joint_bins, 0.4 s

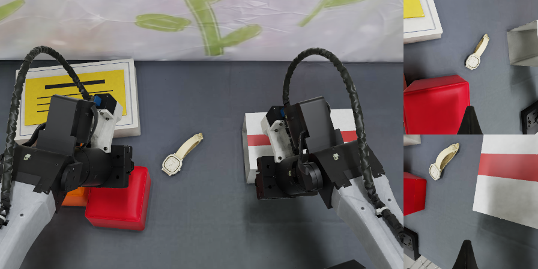R joints 15 62 42 -52 -21 14, 196 -117 118, 19 41 -89, 12 -91 -40, 0. L joints -15 64 44 -45 20 -12, 229 107 132, 29 -43 -85, -19 -90 39, 0. Camera -61 -6 954, 39 -2 -92, -4 -100 0

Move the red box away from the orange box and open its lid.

183 131 126 144 153 182 0 181 121 124 100 146 188 0
